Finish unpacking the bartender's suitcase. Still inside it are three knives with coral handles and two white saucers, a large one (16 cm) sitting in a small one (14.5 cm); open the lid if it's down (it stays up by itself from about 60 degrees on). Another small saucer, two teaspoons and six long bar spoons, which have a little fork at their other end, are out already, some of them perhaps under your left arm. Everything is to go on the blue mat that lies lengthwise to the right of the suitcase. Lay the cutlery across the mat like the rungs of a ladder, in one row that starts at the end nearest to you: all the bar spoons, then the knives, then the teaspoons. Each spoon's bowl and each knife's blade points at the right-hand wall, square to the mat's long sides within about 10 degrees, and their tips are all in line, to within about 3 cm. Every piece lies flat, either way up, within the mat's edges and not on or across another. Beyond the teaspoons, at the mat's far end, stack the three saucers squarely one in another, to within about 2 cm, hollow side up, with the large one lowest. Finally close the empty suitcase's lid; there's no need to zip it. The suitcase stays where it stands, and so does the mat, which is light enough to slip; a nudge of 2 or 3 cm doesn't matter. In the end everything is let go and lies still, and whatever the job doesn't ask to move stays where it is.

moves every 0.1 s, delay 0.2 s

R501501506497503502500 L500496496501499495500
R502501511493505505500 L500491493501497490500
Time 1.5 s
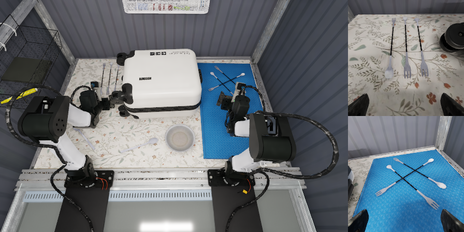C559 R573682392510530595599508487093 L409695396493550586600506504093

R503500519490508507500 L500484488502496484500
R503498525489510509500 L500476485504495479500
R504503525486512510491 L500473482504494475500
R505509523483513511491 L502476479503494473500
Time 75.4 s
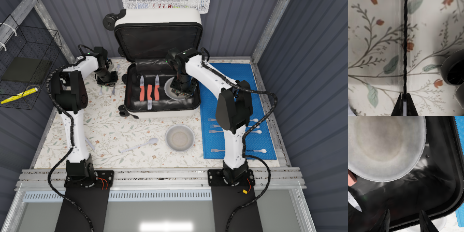C559 R510676383500599512594504466039 L417702421510597521599489502006

R467500526511488497500 L500482510507500500495
R460501531512487497500 L500488508505500500495
R468501524510490497500 L500494506503500500495
R469503522510489497500 L499498503
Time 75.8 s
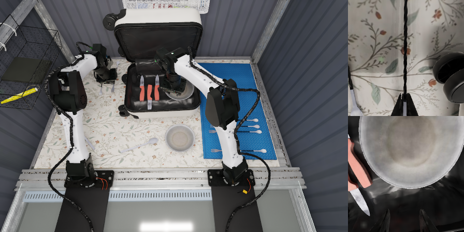C559 R500678389501598517597503478039 L417697423510596526599489501006

R470503522511489497500 L499500501
R466502525512488497500
R472501520511491498500
R477502518510492498500
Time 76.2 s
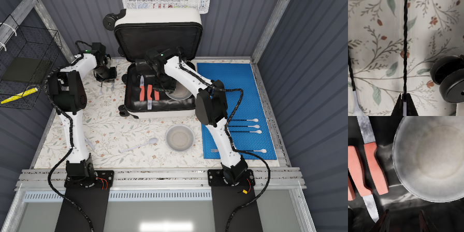C559 R491682394501597522599502489039 L417696424510595528599489501006

R481500517509493499500
R480498520510493500500
R480499518510494500500
R482499514509495500500
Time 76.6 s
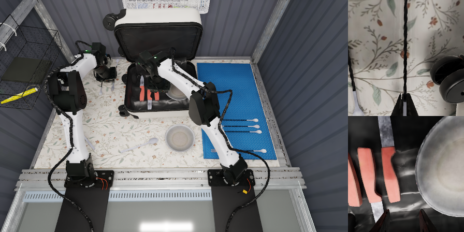C559 R485685397501597526600500498039 L417696424510595528599489501006

R484497513509496500500
R486497514509497501500
R489498514508498502500
R490500515508499502500
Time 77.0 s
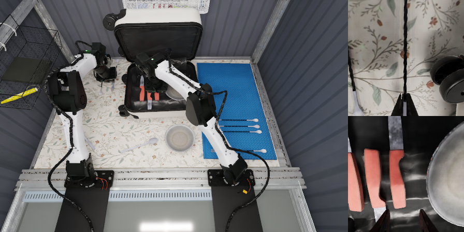C559 R482687398502596528600498503039 L417696424510595528599489501006

R491503514507500502500
R492503512507500502500
R492502512507500502500
R492498511507500502500
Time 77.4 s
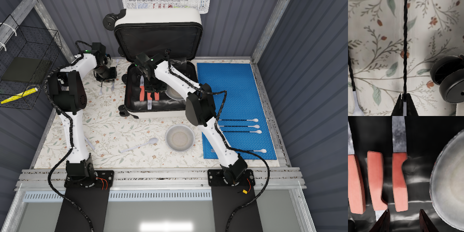C559 R481688399501596529600498504039 L417696424510595528599489501006

R491492513508500503500
R492491512508500502500
R492491512507500502500
R493492510506500502500
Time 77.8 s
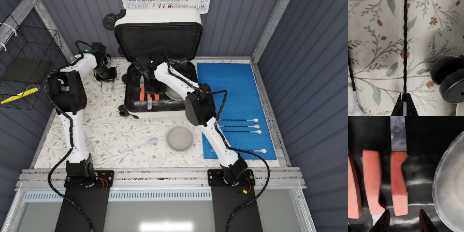C559 R481690399501596529600498504039 L417696424510595528599489501006

R494493507505500502500
R495496504503500501500
R497497502
R499498500
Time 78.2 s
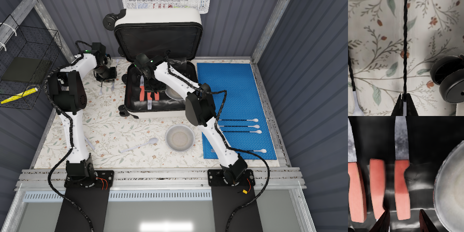C559 R480688401500594534600499504039 L417696424510595528599489501006

hold
R502505498
R502505498
R502505498
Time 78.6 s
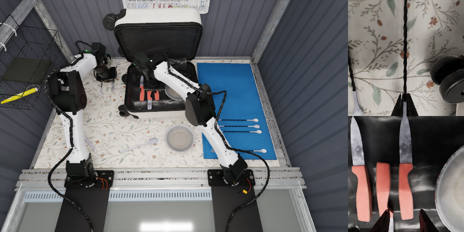C559 R479687402499593536600500504039 L417696424510595528599489501006

R502503498
hold
hold
hold
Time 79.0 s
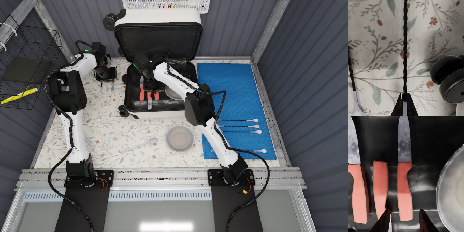C559 R479688402500594534600499504039 L417696424510595528599489501006

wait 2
R499502499
R497506497500499501500
R497509497
R497510498
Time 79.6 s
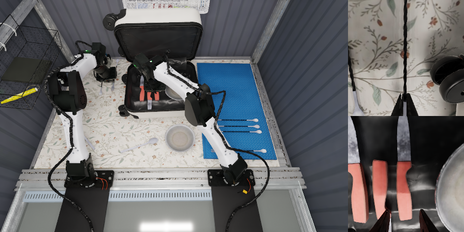C559 R479688402500594534600498504039 L417696424510595528599489501006

R496506501502499503500
R495505503503500503500
R495503502502500503500
R494496504503500504500
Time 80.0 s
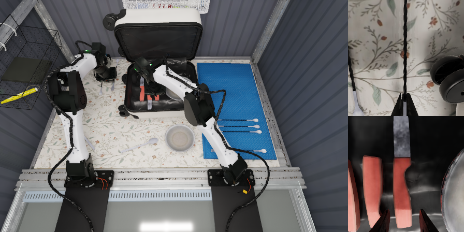C559 R480694401502595532600496504039 L417696424510595528599489501006

R495496503503499504500
R496497502502499503500
R497498501502500502500
R497495502502500503500
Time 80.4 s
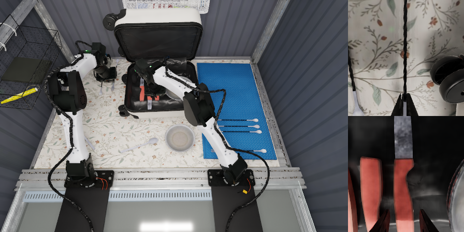C559 R479696401502594533600497504039 L417696424510595528599489501006

R497498502502499503500
R497502502502499503500
R498504502
R497502503502500502500
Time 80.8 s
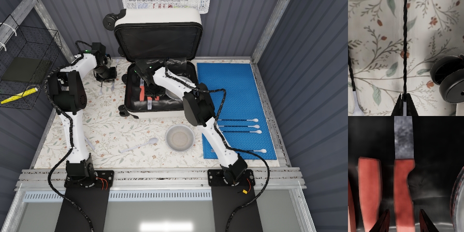C559 R479698401501594533600497504039 L417696424510595528599489501006

R497502503502500502500
R498504503
R499504502
R500504501
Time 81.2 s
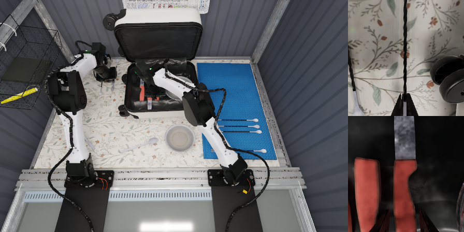C559 R479699402501594534600498504039 L417696424510595528599489501005

R500504500
R501503500
R501503500500499501461
R501503499499499501461
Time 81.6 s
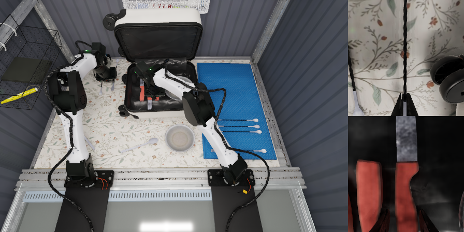C559 R478699403500594535600499504039 L417696424510595528599489501005

R503502497498499500476
R503502496498499499477
R503502496498499499477
R502495494
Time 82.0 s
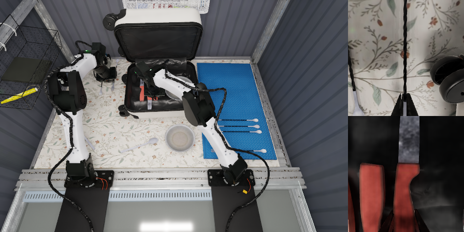C559 R478699403499593536600500504024 L417696424510595528599489501005

R503488491
R503475488
R504462485
R502463488
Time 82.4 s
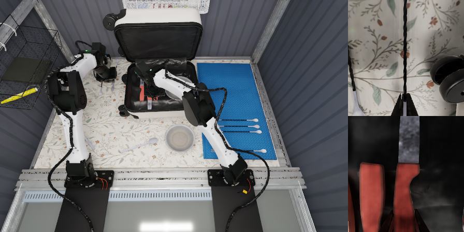C559 R478699403499593536600500505024 L417696424510595528599489501005

R498466493
R494469499504501504490
R492470503505501505490
R491470505506501506490
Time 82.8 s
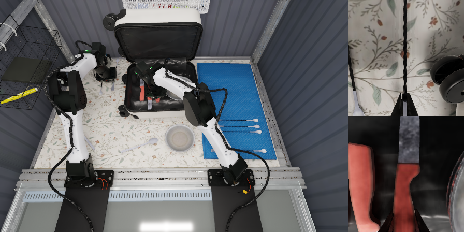C559 R481698398504595530600495505024 L417696424510595528599489501005

R490470506506501506490
R490473506506501506490
R493481504504501504490
R497493502
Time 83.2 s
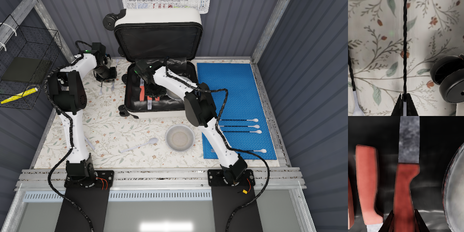C559 R480694399502595532600497505024 L417696424510595528599489501005

hold
R501506500
R501506500
R501505501
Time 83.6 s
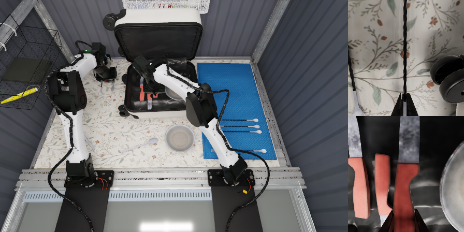C559 R478689399499594535600500505024 L417696424510595528599489501005

R501505501
R501505501
R501506501
R501506501
R501506501
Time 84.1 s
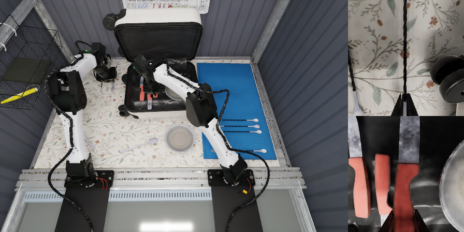C559 R478688399499594535600500505024 L417696424510595528599489501005

R501506501
R509500499501505499490
R518494497502509500490
R530487493504515500490
R538472493507519502490
R527461499510516504490
R530457503512518506490
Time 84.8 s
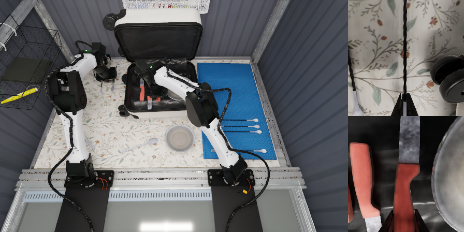C559 R484693395505595531600495498024 L417696424510595528599489501005

R538463502512520504490
R543473499509519502490
R548472500510521501490
R550471500510522501490
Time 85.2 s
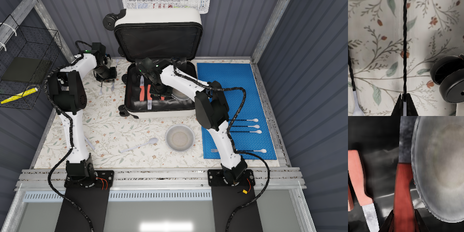C559 R490685393506593536599500484024 L417696424510595528599489501005

R551473498510522501490
R554474496510522501490
R555475495509522501490
R552477494509521501490
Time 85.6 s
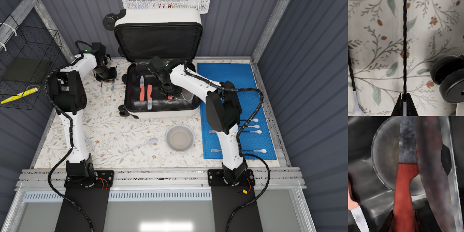C559 R502680391511592538594503467024 L417696424510595528599489501005

R551479494508521501490
R552483490507520501490
R552486489505520500490
R556489488504521499490
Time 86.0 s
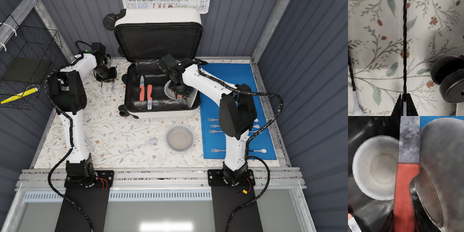C559 R515674389515590542587508451024 L417696424510595528599489501005

R556491487503521499490
R550493486502518500490
R549496485502519500490
R551500485501520500490
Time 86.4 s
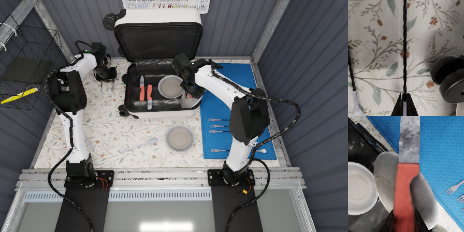C559 R530672387522589541575511435024 L417696424510595528599489501005

R545502486500517500490
R545506487499518500490
R545510486498519500490
R539511487498517500490
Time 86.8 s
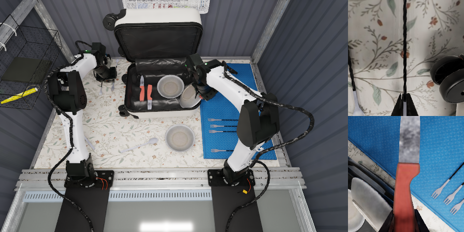C559 R543672384527589536562513423024 L417696424510595528599489501005

R538514487497517500490
R537517487497518501490
R532516488497516501490
R532521489496517501490
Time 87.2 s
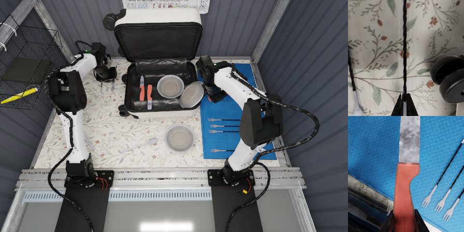C559 R555676382533590528547510412024 L417696424510595528599489501005

R530526491495518502490
R525526491495515502490
R526533491493516503490
R525535490493517504490
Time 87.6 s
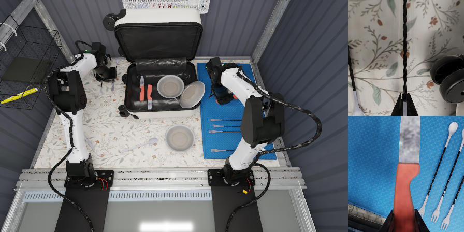C559 R565681380536591519531508405024 L417696424510595528599489501005

R520529492494514503490
R518530490494513503490
R513528491495511503490
R511527491495510503490
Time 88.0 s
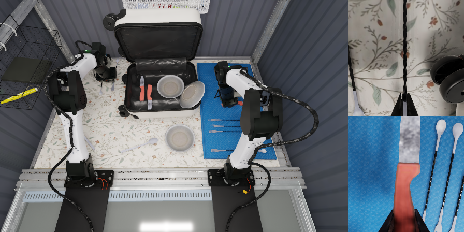C559 R573689379536593508515503401024 L417696424510595528599489501005

R508527491495507502490
R505525491496504501490
R501522490497502501490
R501520491497502501490
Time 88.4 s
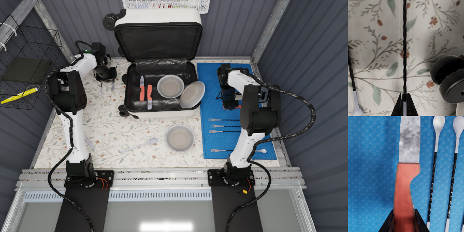C559 R576695379535594503507501400024 L417696424510595528599489501005

R501515491
R502515492
R502515490497501501490
R502517490497501500490
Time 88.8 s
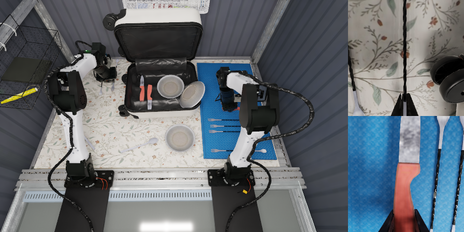C559 R576699380535594503506501400024 L417696424510595528599489501005

R502518489497501500490
R502515490497501500490
R502511490497501500490
R502508491497501500490
